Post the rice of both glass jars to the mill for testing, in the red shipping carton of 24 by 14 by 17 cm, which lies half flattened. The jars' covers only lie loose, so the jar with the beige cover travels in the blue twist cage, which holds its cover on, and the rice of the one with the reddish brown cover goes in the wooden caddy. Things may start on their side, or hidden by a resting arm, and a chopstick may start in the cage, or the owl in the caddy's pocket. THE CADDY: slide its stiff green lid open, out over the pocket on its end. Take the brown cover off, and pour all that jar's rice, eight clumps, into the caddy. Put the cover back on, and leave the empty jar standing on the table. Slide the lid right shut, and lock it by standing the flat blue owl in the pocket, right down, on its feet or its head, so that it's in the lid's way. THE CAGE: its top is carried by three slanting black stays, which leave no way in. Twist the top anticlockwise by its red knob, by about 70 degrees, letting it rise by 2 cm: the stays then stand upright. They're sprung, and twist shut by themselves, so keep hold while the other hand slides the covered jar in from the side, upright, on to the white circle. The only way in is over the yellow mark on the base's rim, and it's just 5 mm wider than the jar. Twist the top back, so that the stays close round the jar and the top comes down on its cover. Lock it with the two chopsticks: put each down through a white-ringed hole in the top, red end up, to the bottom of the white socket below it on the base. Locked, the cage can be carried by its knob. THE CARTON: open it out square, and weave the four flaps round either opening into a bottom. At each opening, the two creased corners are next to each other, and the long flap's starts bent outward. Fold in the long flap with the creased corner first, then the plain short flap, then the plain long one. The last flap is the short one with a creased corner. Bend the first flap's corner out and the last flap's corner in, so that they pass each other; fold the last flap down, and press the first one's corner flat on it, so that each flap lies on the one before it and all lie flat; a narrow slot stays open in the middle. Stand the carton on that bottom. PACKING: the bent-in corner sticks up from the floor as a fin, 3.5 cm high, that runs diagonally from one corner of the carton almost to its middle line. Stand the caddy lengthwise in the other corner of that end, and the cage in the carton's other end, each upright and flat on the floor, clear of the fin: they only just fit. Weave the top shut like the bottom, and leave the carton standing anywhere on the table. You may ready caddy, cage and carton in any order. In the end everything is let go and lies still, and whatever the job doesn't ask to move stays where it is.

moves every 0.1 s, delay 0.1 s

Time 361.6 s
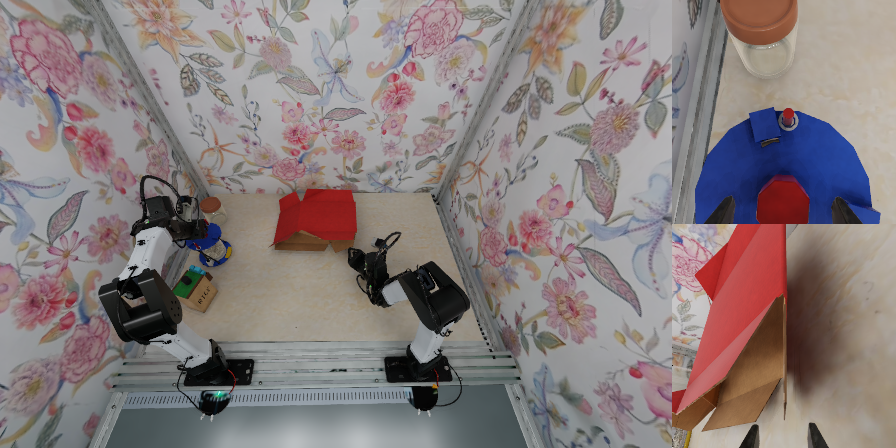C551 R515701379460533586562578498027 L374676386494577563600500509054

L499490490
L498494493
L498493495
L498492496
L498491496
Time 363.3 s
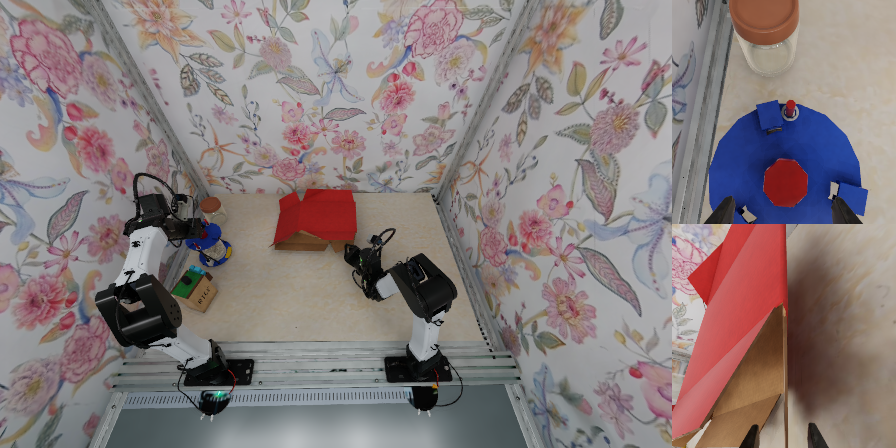C551 R511704386461533586562579498027 L374673384494578562600499510054

R492510521 L501497500
R492512521 L501497500
R496510513 L501497500
R500508506 L501497500
R502506500 L501497500
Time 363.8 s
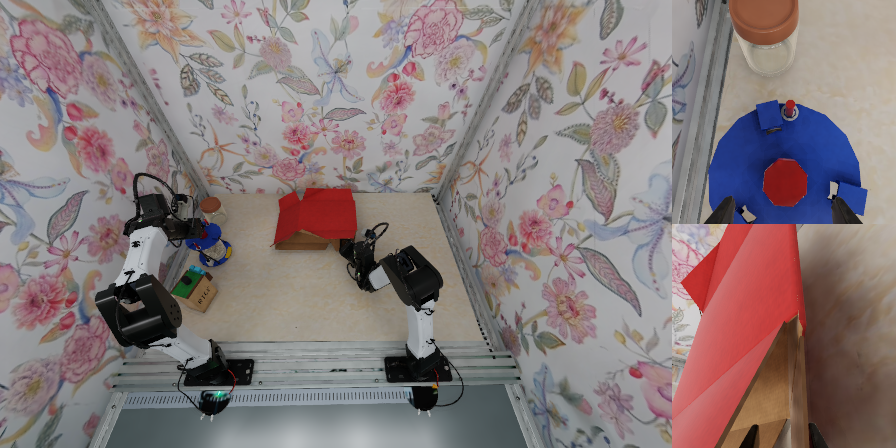C551 R507706394461531586561579499027 L374673384494578562600499510054

R502506500 L500498500
R502506500
R503506500498501500474
R503506500498501500474
R503506500498501500491
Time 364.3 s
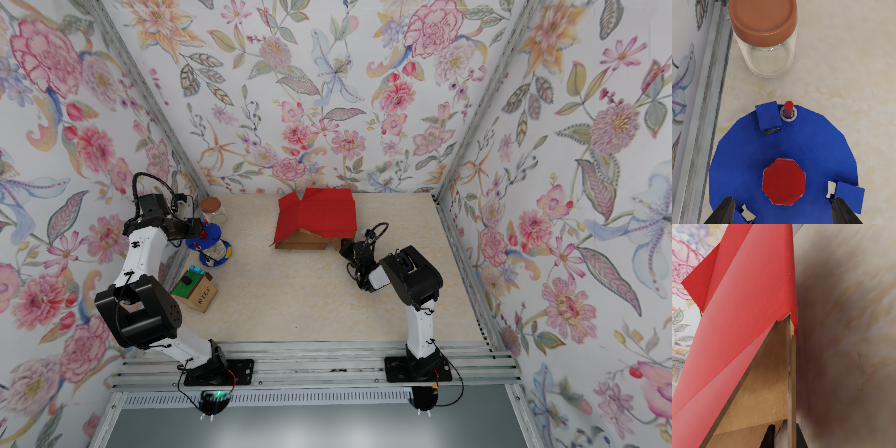C551 R507706394461531586561579499006 L375672384495578563600499510054

R503506500
R503506500
R503506500
R503506500
R503506500
R503506500
R502506500
R499502499498500494499
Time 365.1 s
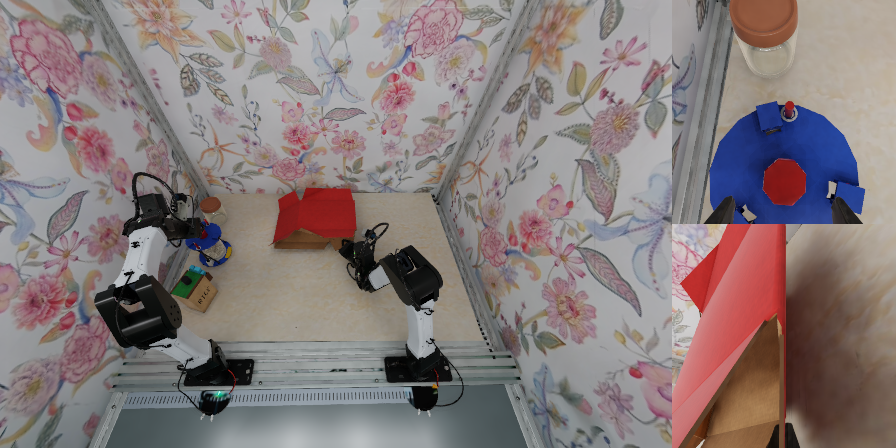C551 R507706394461532587561579498003 L374672384494577563600499510054

R496497499498499488499
R492492499498499478499
R488488497499499468499
R485486496499499460499
R487491495498499455499
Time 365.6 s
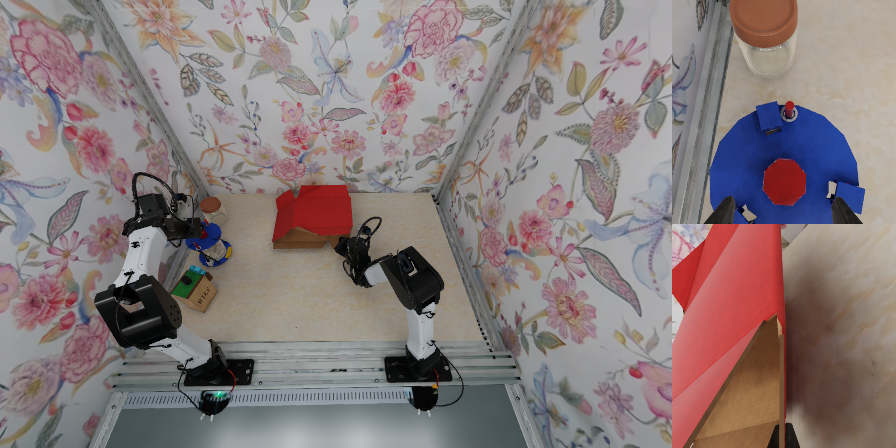C551 R503703395467537587571570498003 L374672384494577563600499510054

R493498492496500452499
R499503490495501449499
R507505486495501450499
R513508483495500452499
R527512479495500458499
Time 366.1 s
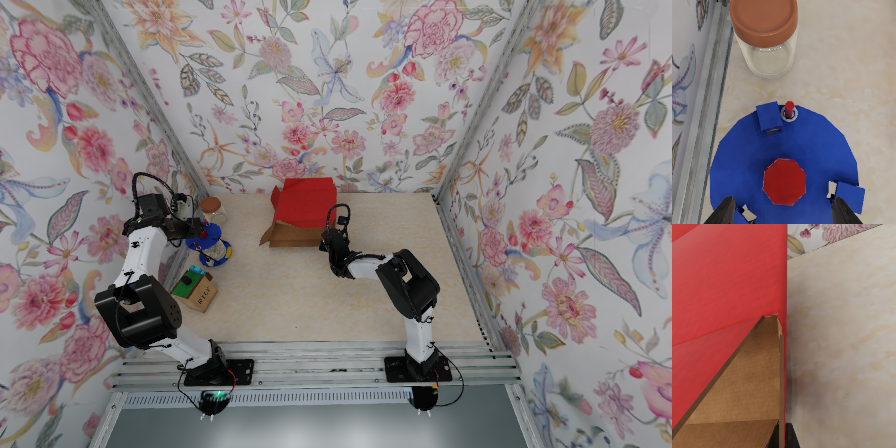C551 R494696395483546587595532501003 L374672384494577563600499510054

R537514477495500463499
R545511474495499473499
R548508471496498480499
R547505472496497486499
R545504476497497489499
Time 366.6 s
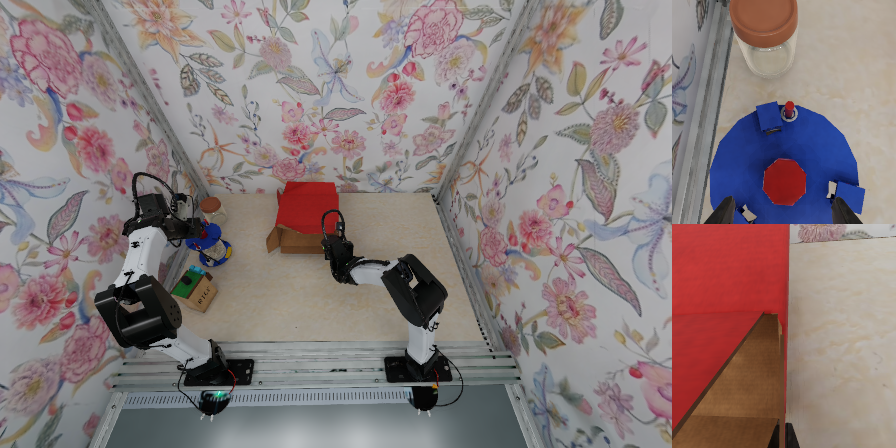C551 R503698387495549587600505502003 L374672384494577563600499510054

R536504480497496491499
R528504482498495493499
R518503486498495494499
R512503488498495495499
R509503491497496498523
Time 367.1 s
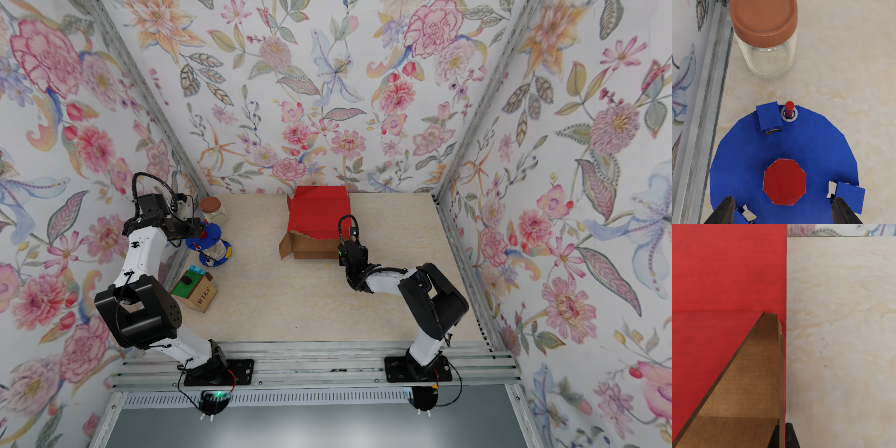C551 R515698382497550587600501503003 L374672384494577563600499510054

R509504492497496502523
R508503493498497502516
R504500494499497502500
R501487479500497502500
R501476464
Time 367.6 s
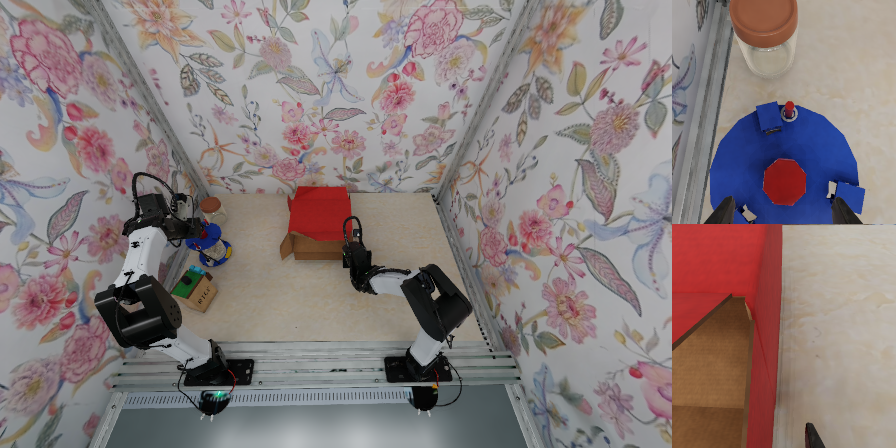C551 R518701381496552585600501504024 L374672384494577563600499510054

R504468451
R504468446
R508486461497502498500
R512504476495503496500
R513516488494503494500
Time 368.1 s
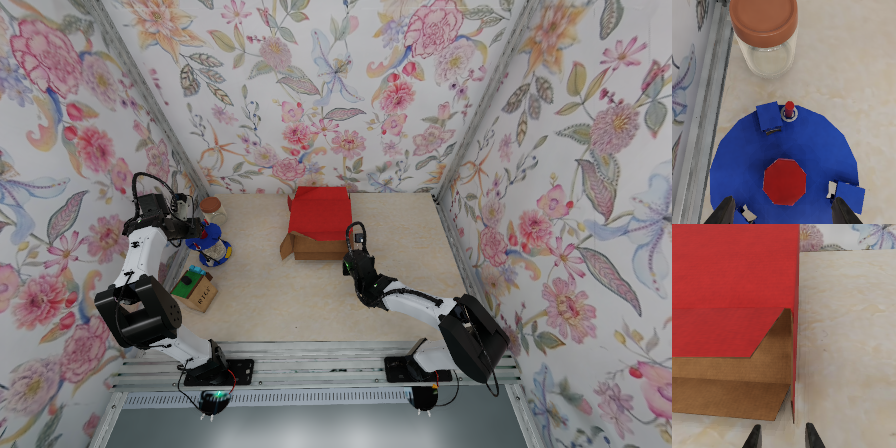C551 R516686367490547588599506508024 L374672384494577563600499510054

R511516491495502495500
R510512493496502496500
R509511494497502497500
R508510494497501497500
R507509494497501497500
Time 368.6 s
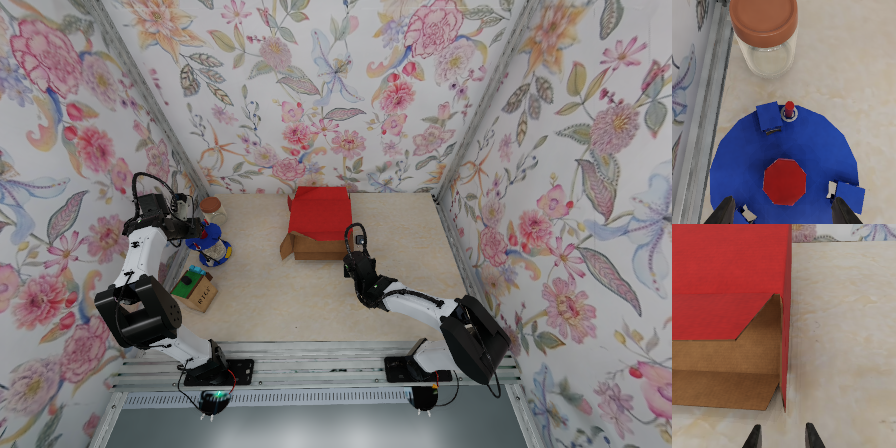C551 R517688366492549587600504507024 L374672384494577563600499510054

R507509494497501497500
R507509494497501497500
R507509495497501497500
R507508495498501497500
R506507495498501498500
R505506496
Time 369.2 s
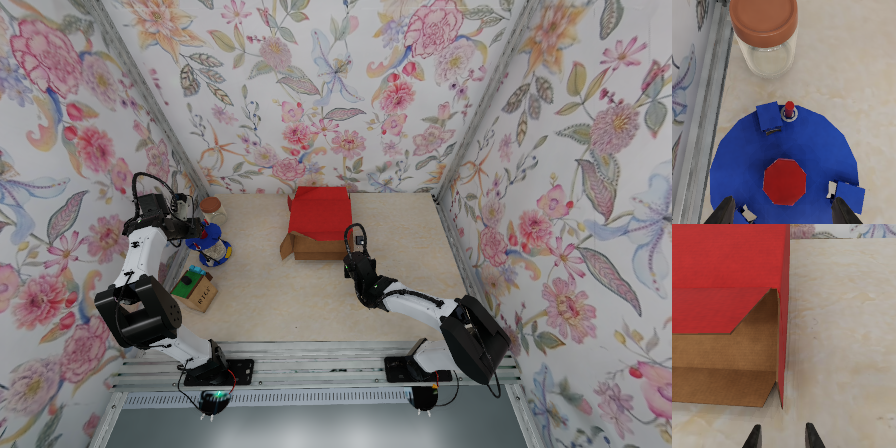C551 R518688366493550586600503506024 L374672384494577563600499510054

R505505496
R504505496
R504505496
R505505496
R505505496
R504505496
R504505496
R504505496
R504505496
R504505496
R504504497
R502501498
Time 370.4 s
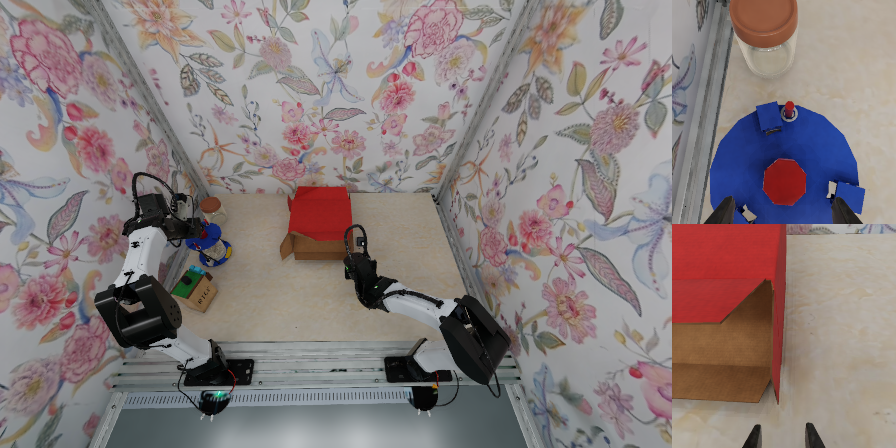C551 R519690365494551586600502506024 L374672384494577563600499510054

hold
R501498500
R501497500
R500498500
R500497500
R500497500
R500497500
R500497500
R500497500
R490500499501494496500 L511502503500508500500
R480502497501489492500 L522504506500515499500
R463507496502479484500 L541508509501527498492
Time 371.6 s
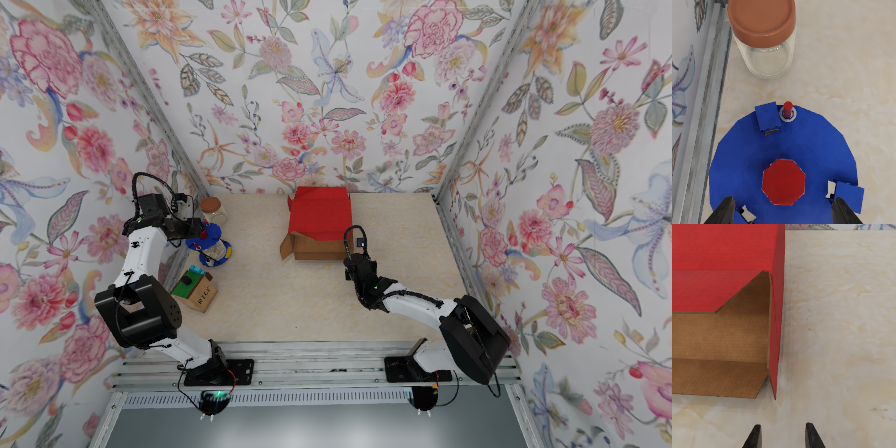C551 R518691364494552585600500507024 L375672384496577563600500507054

R450511496503472478500 L556511511501536497492
R441510499505468474492 L569515509502543496480
R436503501508466474492 L575517506503546495484
R435498505512466474489 L576518500505546493476
R435498506514466474494 L577519495506546492484
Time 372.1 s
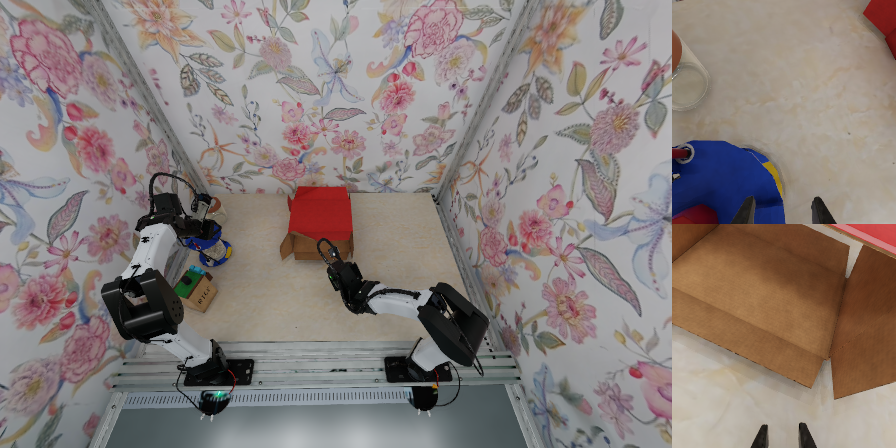C551 R502697361482555582588471538015 L394675387525575561594497465028

R436500507516467473494 L578522488507546490483
R436501509517467472500 L579525483507546488490
R437501511519468472492 L579525479508545486491
R437501513520468473495 L579523478509545485500
R439504515522469473500 L572520477510540484500
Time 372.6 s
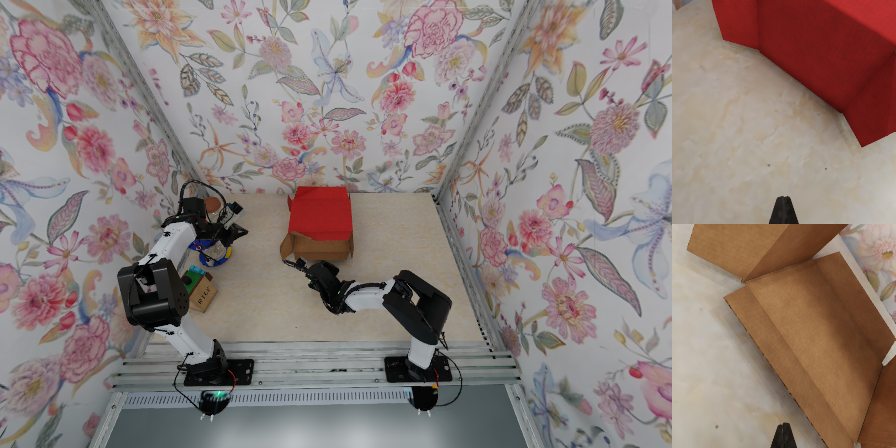C551 R481701363470551581551437558000 L420682386561566544562495421000

R439506517523469472500 L564517477510536484500
R444507518523472475500 L550513479508528485500
R450507518521474477500 L540509483507522487500
R459504515518478483500 L527505486504515490500
R465502512515482487500 L518504488501509493500
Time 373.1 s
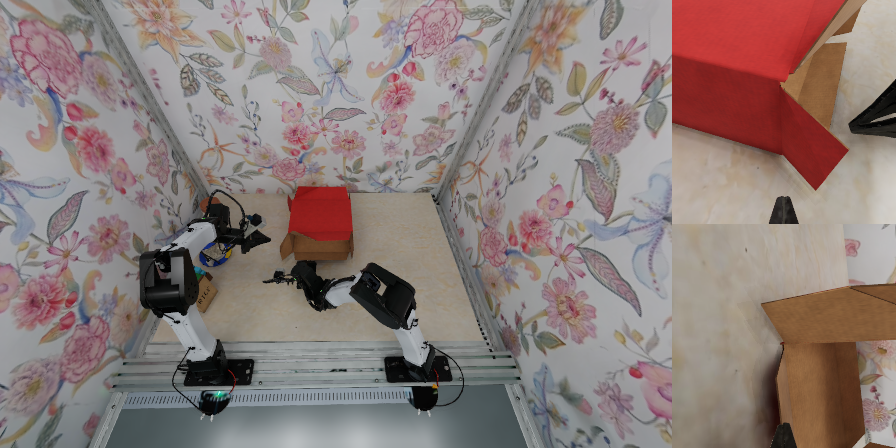C551 R463708369461545581508414551000 L439688381582552524528500404000

R475499508511487493500 L512503490499506494500
R482497505507491497500 L510504491498504495500
R488497503504494499500 L509505491497503496500
R489497502503495501500 L509505491496503496500
R489498502502495502500 L509506491496503496500
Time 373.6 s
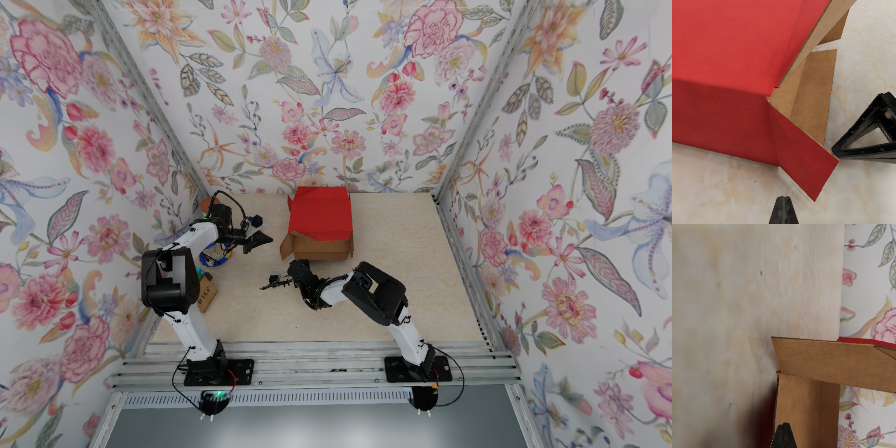C551 R459708371457541581494410543000 L441687381584549522524503403000

R490498502502496502500 L509506491496503496500
R490499502501496502500 L509506491496503496500
R490499501501496502500 L508506491496503496500
R490499501501496502500 L508506491496502496500
R490499501501496502500 L508506491495502496500
R491499502501496502500 L508506491495502496500
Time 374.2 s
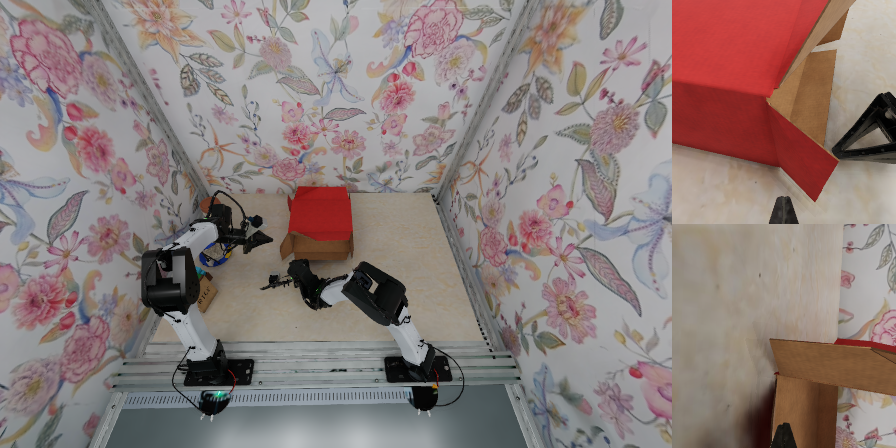C551 R458708371457541580494410542000 L441687381584549522524503403000

R491499502501496502500 L508506491495502496500
R491500501501497501500 L509506491495502496500
R492500501501497501500 L508506491495502496500
R493501501 L508506491495502497500
R494502502 L508506491495502496500
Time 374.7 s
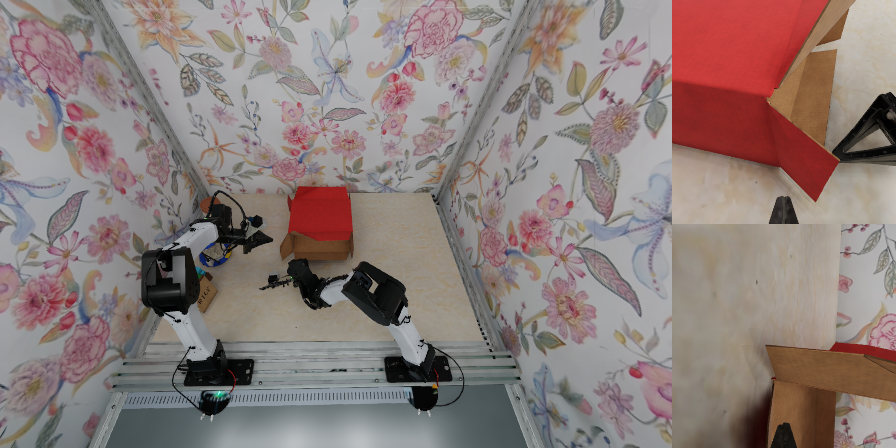C551 R457707371455540580494409542000 L441687381584549522524504403000

R494502501 L508506491495502496500
R494502501 L508506491495502496500
R494502501 L508506491495502496500
R494502501 L508506491495502496500
R494502501 L508506492496502497500
R495501501 L506504494497502498500
R496499501 L503502496
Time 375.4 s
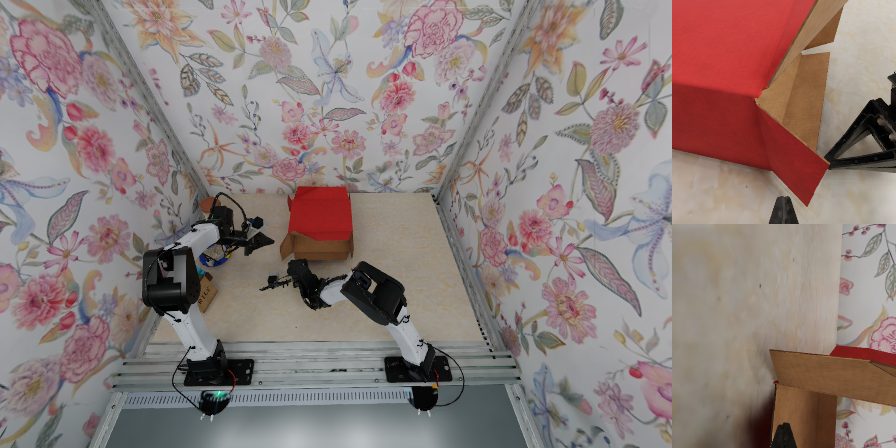C551 R456708371454540579493409542000 L442688379586548520522501403000

R497498500 L501501498
R498498500 L501500498
L501501498
L501501498
L501501498
L501501498
L501501498
L501501498
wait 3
R492502510
R484503520
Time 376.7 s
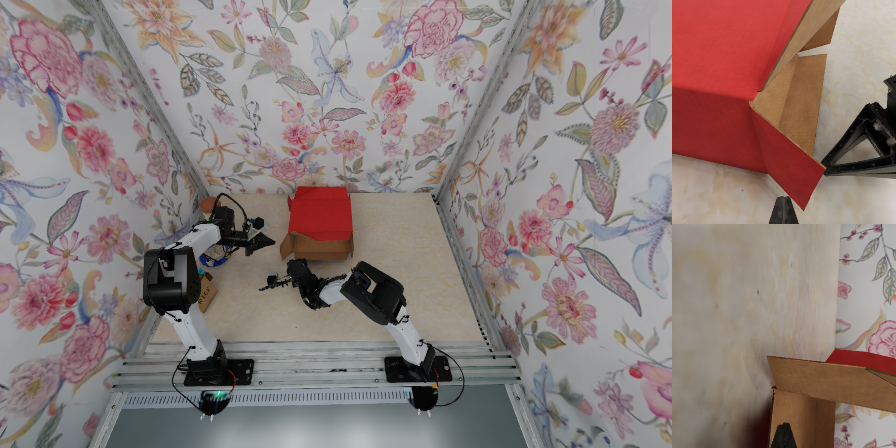C551 R455708372453539579494409541000 L443688379586547519522500402000

R482503521
R488506517
R497509507498500496500
R500510501497500496500
R502509499497500497500
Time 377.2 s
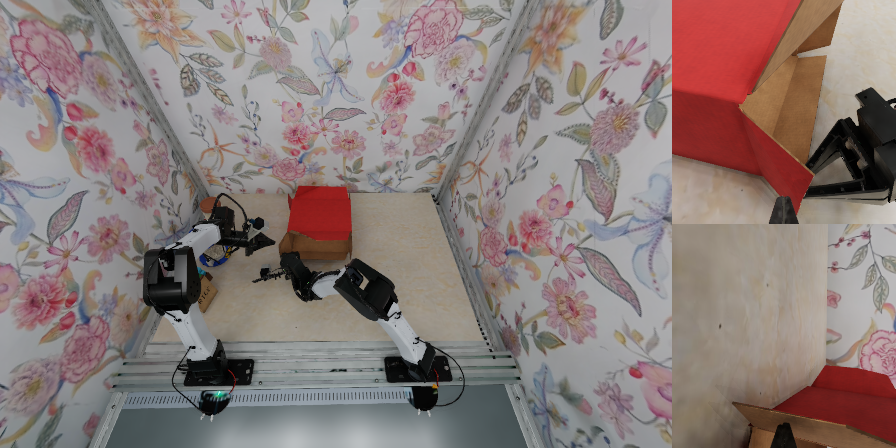C551 R448706378452536580496408539000 L443688379586547519522500402000

R502506499498500498500
R501504499
R500503499
R500502499499500499500
R500501500499499500500
R500502499
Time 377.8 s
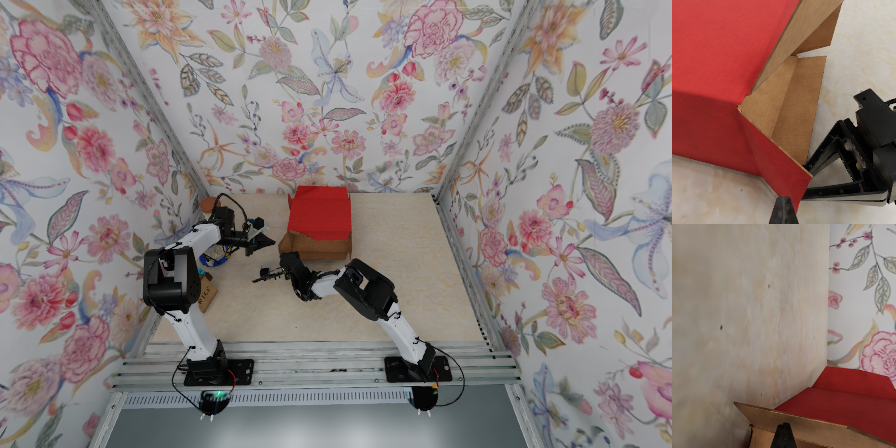C551 R448706378452537580496408540000 L443688379586547519522500402000

R499500499
hold
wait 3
L507503498
L515507495
R510502491499501498500 L519506493498499503500
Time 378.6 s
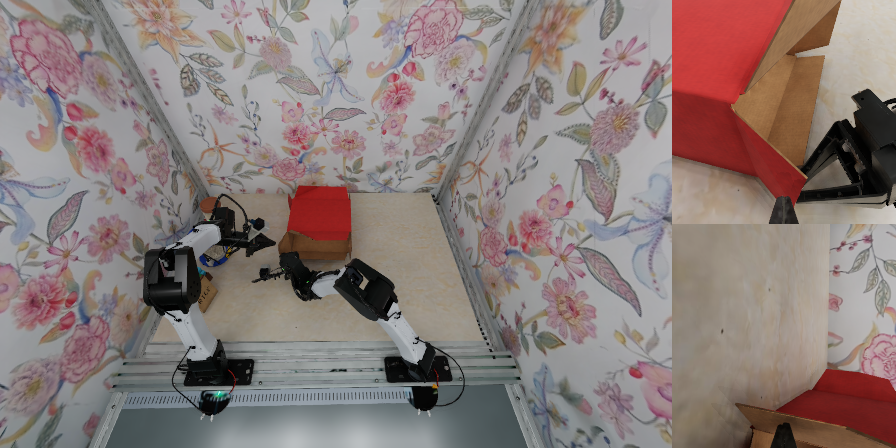C551 R447706378451537579496408540000 L444690377586547518521498402000

R520502482498502497500 L517500497500497507500
R527497475499502497500 L510493503502495510500
R527484474 L505491505503493513500
R524454470494500503514 L501493507503492514500
R524434465486499504509 L500495508503492515500
